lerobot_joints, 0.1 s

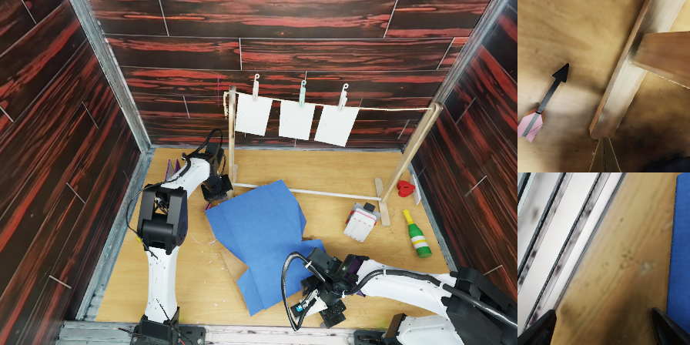R joints 56 80 35 -38 -17 -63, 91 -102 25, -17 27 -95, 89 46 -3, 91. L joints -9 126 101 -54 10 -32, 453 197 50, 14 -19 -97, 35 -91 23, 0. Camera -101 53 893, 63 2 -78, 3 -100 0
{"right_j1.pos": 55.7, "right_j2.pos": 79.7, "right_j3.pos": 35.0, "right_j4.pos": -38.3, "right_j5.pos": -17.0, "right_j6.pos": -63.2, "right_grip.pos": 99, "left_j1.pos": -9.1, "left_j2.pos": 126.3, "left_j3.pos": 100.6, "left_j4.pos": -54.0, "left_j5.pos": 9.9, "left_j6.pos": -32.5, "left_grip.pos": 0}

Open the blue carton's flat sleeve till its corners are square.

{"right_j1.pos": 53.5, "right_j2.pos": 83.2, "right_j3.pos": 35.2, "right_j4.pos": -33.0, "right_j5.pos": -16.9, "right_j6.pos": -65.9, "right_grip.pos": 100, "left_j1.pos": -10.8, "left_j2.pos": 123.7, "left_j3.pos": 95.7, "left_j4.pos": -50.2, "left_j5.pos": 10.5, "left_j6.pos": -33.8, "left_grip.pos": 1}
